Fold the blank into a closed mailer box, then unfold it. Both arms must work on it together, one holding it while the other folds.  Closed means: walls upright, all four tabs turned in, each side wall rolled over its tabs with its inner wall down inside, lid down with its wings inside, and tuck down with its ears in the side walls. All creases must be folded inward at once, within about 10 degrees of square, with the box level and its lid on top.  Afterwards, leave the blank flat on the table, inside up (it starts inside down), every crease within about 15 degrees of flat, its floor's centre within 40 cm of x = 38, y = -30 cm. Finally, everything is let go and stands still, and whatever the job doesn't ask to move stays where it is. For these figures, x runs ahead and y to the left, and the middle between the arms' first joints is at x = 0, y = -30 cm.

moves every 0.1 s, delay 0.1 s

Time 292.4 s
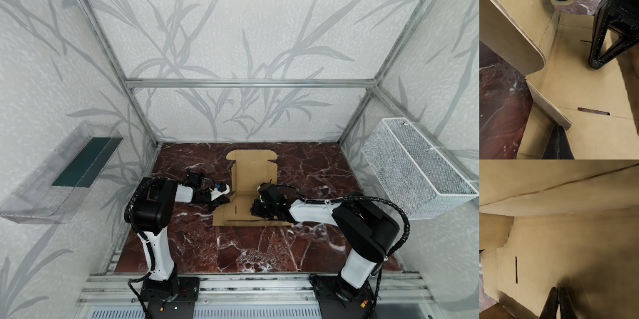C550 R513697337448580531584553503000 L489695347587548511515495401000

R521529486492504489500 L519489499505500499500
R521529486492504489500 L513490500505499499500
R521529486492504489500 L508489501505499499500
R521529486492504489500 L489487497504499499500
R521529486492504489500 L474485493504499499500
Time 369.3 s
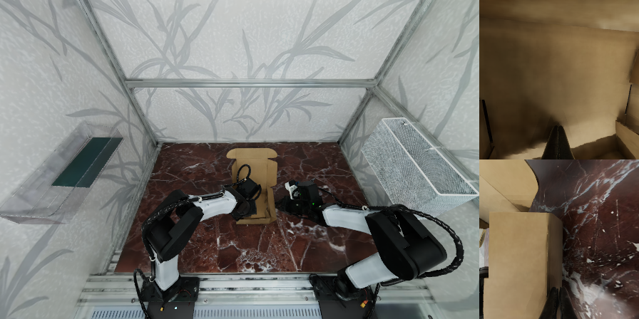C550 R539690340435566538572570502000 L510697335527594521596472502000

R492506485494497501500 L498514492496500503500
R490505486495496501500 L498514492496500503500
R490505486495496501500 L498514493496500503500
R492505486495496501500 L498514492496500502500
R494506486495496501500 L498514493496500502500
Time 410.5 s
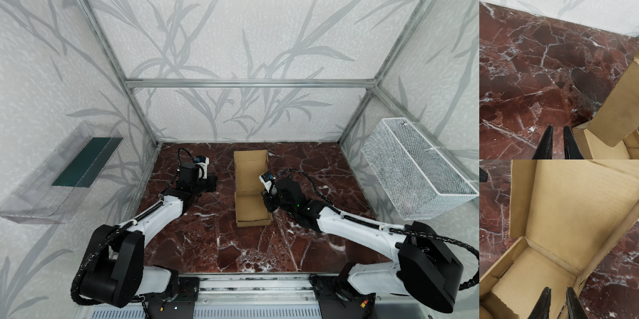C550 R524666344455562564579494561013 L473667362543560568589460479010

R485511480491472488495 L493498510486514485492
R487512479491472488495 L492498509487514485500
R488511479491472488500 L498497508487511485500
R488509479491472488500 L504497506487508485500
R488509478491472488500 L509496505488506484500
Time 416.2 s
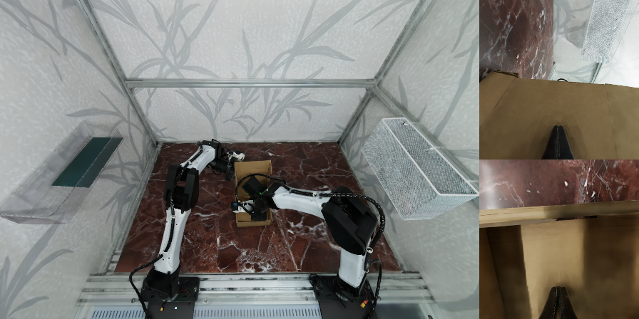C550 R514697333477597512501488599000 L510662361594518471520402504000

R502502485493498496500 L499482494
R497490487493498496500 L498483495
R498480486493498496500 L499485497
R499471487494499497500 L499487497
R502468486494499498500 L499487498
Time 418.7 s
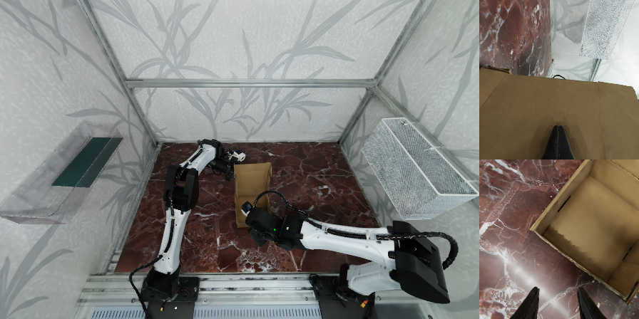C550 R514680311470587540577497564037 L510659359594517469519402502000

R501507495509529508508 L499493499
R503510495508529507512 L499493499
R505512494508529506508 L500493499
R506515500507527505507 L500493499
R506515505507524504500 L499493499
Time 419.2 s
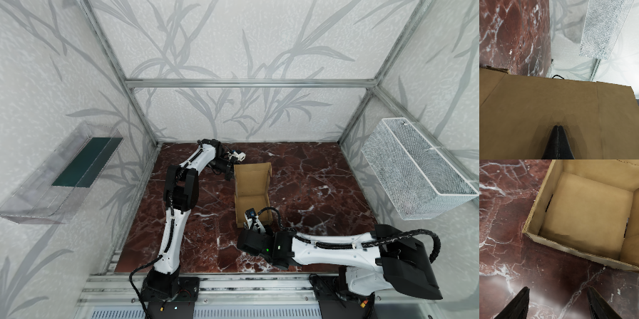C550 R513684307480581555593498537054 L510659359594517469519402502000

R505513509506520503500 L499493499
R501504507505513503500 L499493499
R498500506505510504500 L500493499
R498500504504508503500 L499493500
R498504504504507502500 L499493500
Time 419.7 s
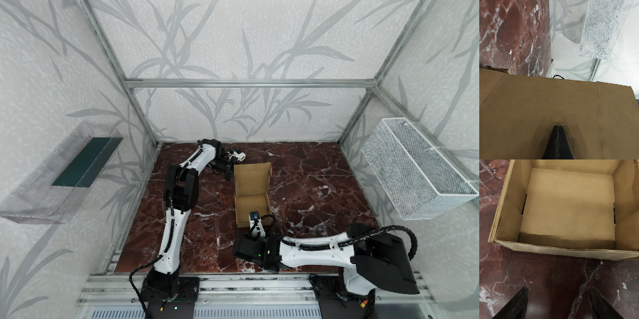C550 R515690309491578562599499517056 L510659359594517469519402502000

R499505503503507501500 L499493500
R499505503503507501500 L500494500
R499504503504506501500 L500494500
R500501502503504501500 L500494500
R500499500503502500500 L500494500
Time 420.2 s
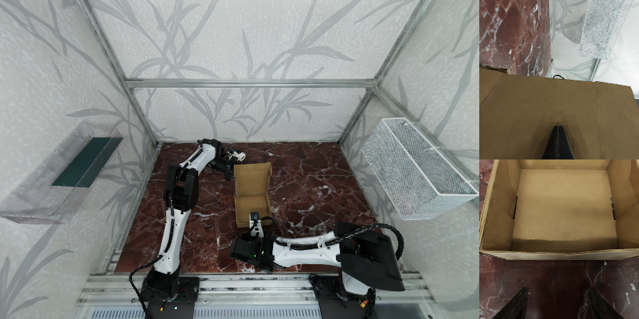C550 R515693310495576564600499508056 L510659359594517469519402503000

R500497500 L500494500
R499497500 L500494500
R500498500 L500495500
R500498500 L500495500
R500498499 L500495500
R500498499 L499495500
R500498499 L499495500
L500495500
R500498499 L500495500
L500495500
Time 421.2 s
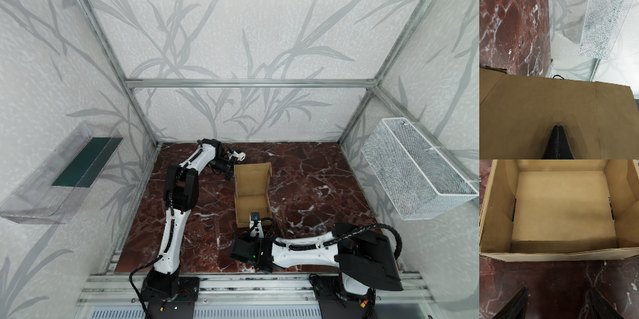C550 R514693310495575566600500507056 L510658359594517469518402502000

L500495500
L500495500
L500495500
L499495500
R501508506499499500500 L500495500
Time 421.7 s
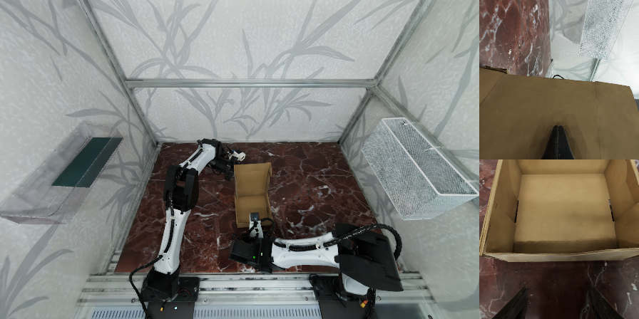C550 R514692310495574567600500507056 L510658359594517469518402502000

R501516512499498500500 L500496500
R501517516 L500497500
R502515516 L500497500
R500509510498497500500 L499498500
R499505503498497501500
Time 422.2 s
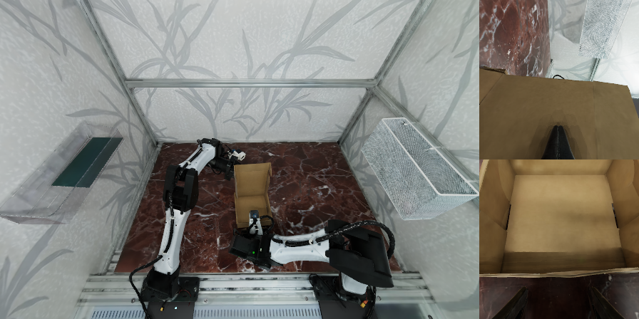C550 R514696315496574568600499507056 L510658359594517469518402502000

R500505499498497500500 L499497491500498501500
R501506498497498500500 L499495482500497502500
R502506498497498500500 L500497477500497504500
R502506499497498500500 L504499482503498505500
R502506498497498500500 L505509486502499507500
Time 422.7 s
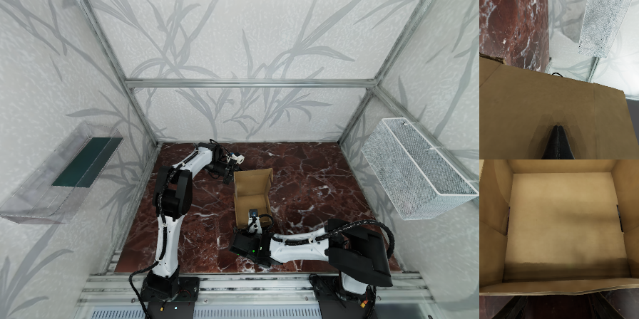C550 R514695316495573568600499508056 L510655352594517471519402504000

R502506498497499500500 L504519486500499509500
R502506498 L503523485500499511500
R502506498 L502523484500499513500
R502506499 L502521485501499513500
R502506499 L502522486501499514500
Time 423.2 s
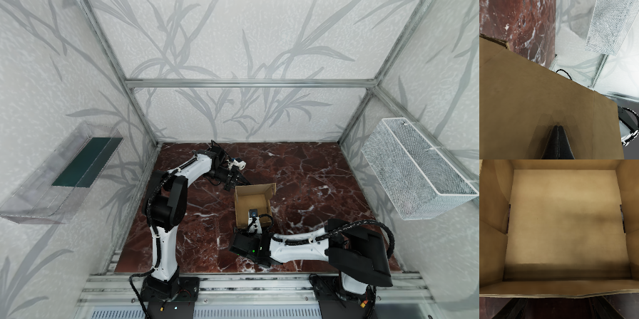C550 R513696316495573568600499508056 L511657344593524471527404505000

R502506499 L501524487501499513500
R502505499 L501526488500499512500
R504503484498493500491 L500525490500499512500
R505500470498487500491 L499525492500498511500
R505498472498488501495 L499519496501498509500
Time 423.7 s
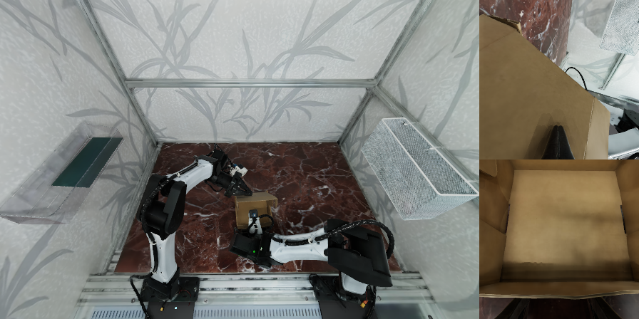C550 R515697314494574567599498510051 L512661338589534470537407505000

R502491467498486502486 L498519496501498509500
R503489466498485503486 L499519497502497509500
R503490470498487502493 L499519496502497508500
R503488467498486503487 L499520496501498510500
R504489465498485502487 L499520498501498511500
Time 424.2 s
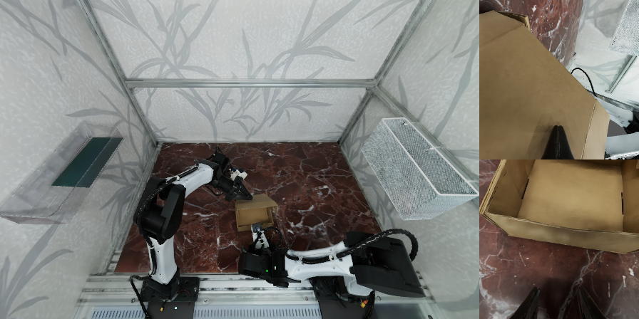C550 R517695301483574565596498527032 L512665335587539471543410506000

R507492469498487501493 L499519499501498510500
R504492480498489501492 L498522497501498511500
R503493491498492500492 L498526495502497512500
R504493494498492499489 L498530493502496514500
R503492494498492500493 L498532494502496515500
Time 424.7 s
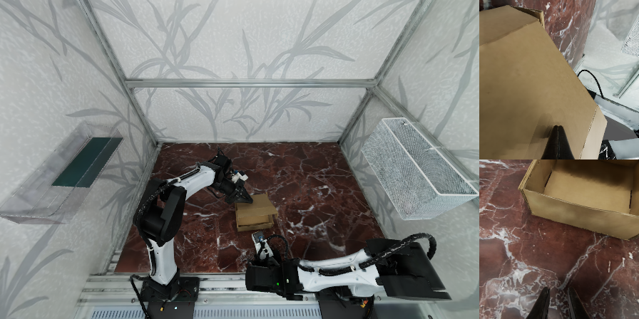C550 R518691293474574562592499540013 L513669333584547471550414506000

R502491494498491500488 L498532497503495515500
R503492494498491500492 L497533500503495514500
R501487496498493499500 L497534501504495514500
R501483499498495499500 L497534504504495514500
R499478502498496499500 L497535505504495513500
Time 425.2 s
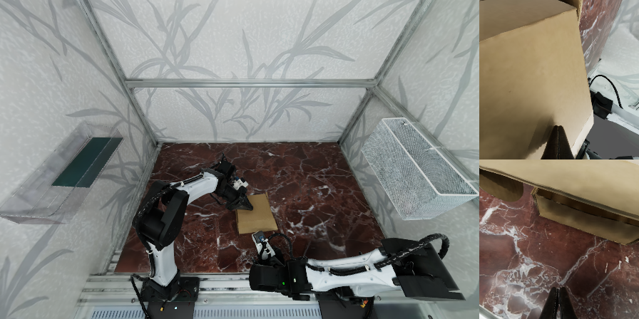C550 R518688292469574560589500546000 L513676329578557473560420507000

R496473503498497501500 L496536506503496511500
R496471505498498502500 L495531506502496509500
R497472504 L495527506501497507500
R497478508 L495525504500498506500
R497483511 L495524503499498506500
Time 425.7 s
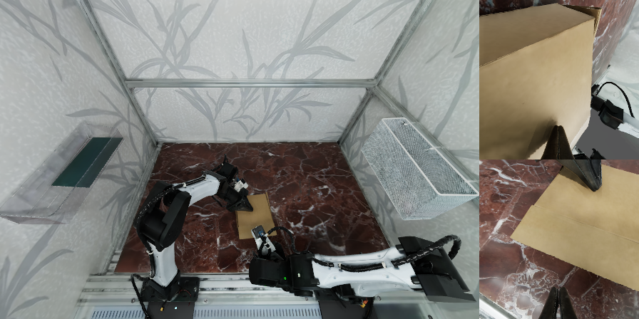C550 R517679294469574559588499547000 L513681330574563477565424505000

R497487514 L495511508499498506500
R495487514499497501500 L494497514499498506500
R493489510499497502500 L493497529499498505500
R493491508499496502500 L493502540500499504500
R493494504498497503500 L490514534498499505500
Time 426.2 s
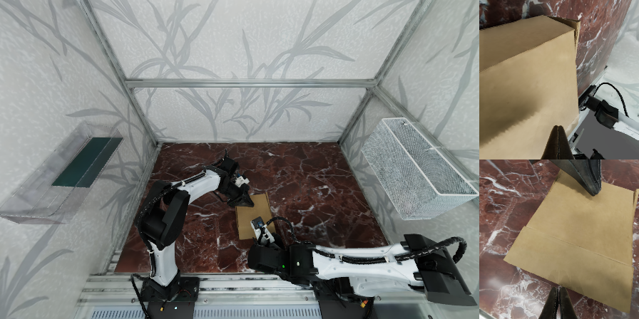C550 R517676300471575560588497547000 L514676335574563479565424504000

R492495505498497503500 L488520531496499505500
R491495505499497504500 L489518532496500504500
R490494505499498504500 L491515530498500503500
R490495505499498504500 L491514533498500503500
R490496506499498504500 L490514532497500503500
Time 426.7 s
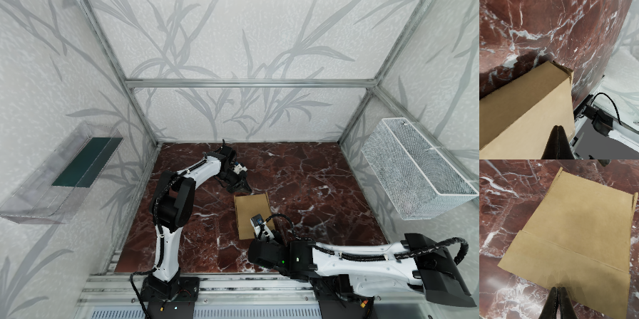C550 R518676302472575559588496547000 L512676350574564480566425505000

R490496505499498504500 L493515529497500502500
R490496505499498505500 L491524524497500501500
R490496505499497505500 L491530517495500500500
R490495505499498505500 L493533517496501499500
R491496504499498504500 L494530515497500499500
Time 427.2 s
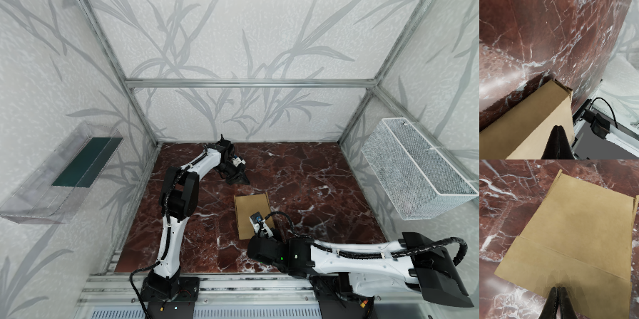C550 R517677304471575559588496547000 L511678361575563479565424505000

R491497503499498504500 L495528509
R491497503499498504500 L496525504
R491496503499498504500 L497526503
R492496503499498504500 L496529503
R492495503499498504500 L496532501
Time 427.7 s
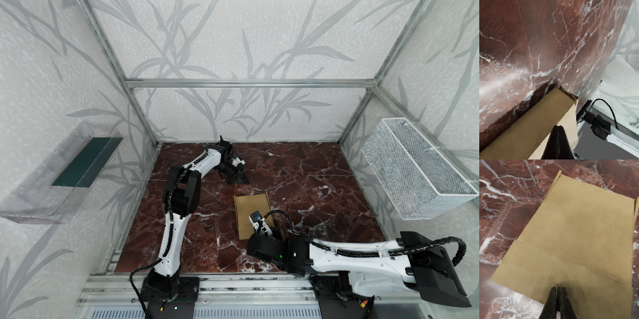C550 R517677305471575559588496547000 L511681363576562479564423504000

R492495503499498504500 L495534500497500502500
R491496503499498504500 L495535500497500502500
R491496502499498504500 L496532500497500502500
R491495501499498504500 L495528500498499502500
R491494501499498505500 L495525500498499502500
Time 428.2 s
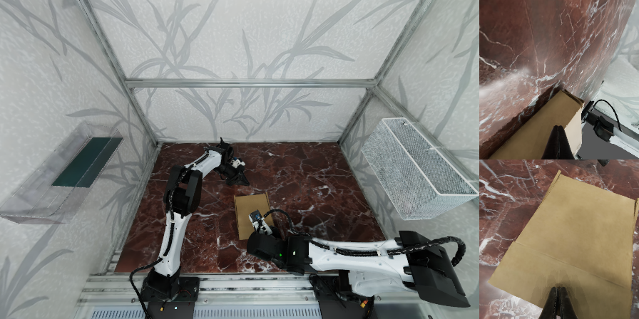C550 R517678306472576559588496547000 L511684363576561479564423504000

R491494501499498505500 L495524500497499502500
R492494501499498505500 L496521501498499502500
R492494501499498504500 L496520501498499502500
R492494501499498504500 L496521501498499502500
R492494501499498504500 L496521501498499502500
